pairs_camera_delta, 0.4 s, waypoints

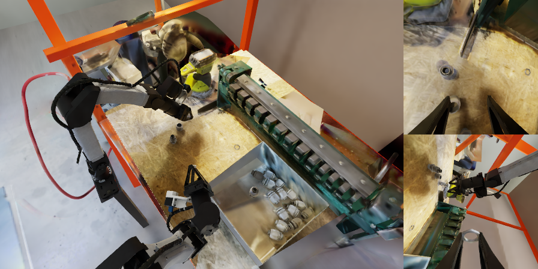R -28 114 733, -26 -80 54, -35 -44 -83, 26. L -70 -86 1009, 48 22 85, 78 35 -53, 57. Camera 875, 1 -56 -83

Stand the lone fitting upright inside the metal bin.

R: position x=+0 y=+0 z=+0 rotation rx=-0.1 ry=-0.1 rz=+0.0 grip=-26 | L: position x=+1 y=-34 z=+25 rotation rx=+9.8 ry=-4.8 rz=+2.6 grip=+1
